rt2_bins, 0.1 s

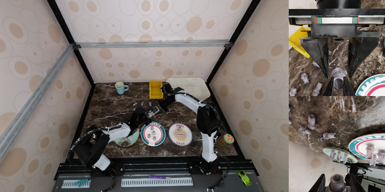R 349 -7 116, -16 65 -74, -77 -55 -32, 38. L 328 12 134, 63 -63 -44, -77 -55 -32, 14. Camera -107 76 877, 62 -1 -78, -2 -100 0

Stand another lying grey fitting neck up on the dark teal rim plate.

0 129 119 128 123 117 133 150 124 130 128 129 129 126 233
